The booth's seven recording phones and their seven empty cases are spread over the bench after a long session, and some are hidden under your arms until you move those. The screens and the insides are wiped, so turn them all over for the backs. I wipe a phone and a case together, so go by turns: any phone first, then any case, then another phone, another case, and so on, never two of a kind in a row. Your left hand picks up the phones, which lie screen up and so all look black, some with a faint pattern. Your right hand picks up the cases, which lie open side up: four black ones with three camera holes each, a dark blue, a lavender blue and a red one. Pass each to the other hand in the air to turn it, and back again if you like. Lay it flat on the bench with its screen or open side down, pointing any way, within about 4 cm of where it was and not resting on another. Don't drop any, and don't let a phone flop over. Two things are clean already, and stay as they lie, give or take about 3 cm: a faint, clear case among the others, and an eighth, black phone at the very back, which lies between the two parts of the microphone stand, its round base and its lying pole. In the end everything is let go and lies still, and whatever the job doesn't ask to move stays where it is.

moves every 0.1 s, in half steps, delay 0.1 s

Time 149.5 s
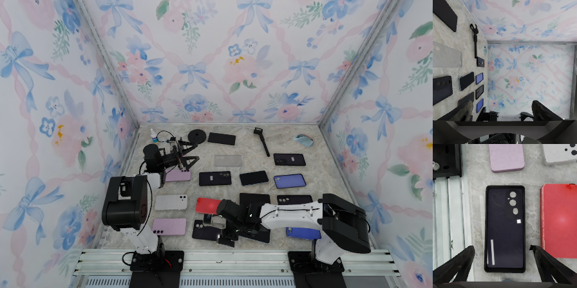C551 R502714306452588504512502599091 L485668379592499538498400501091

R479534504503500507500
R483528503
R487522502
R490516500
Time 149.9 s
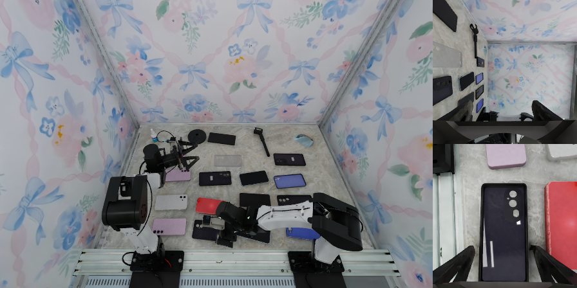C551 R501716306450587505512501599091 L485668379592499538498400501091

R492512500
R494514499
R496514497
R498508498
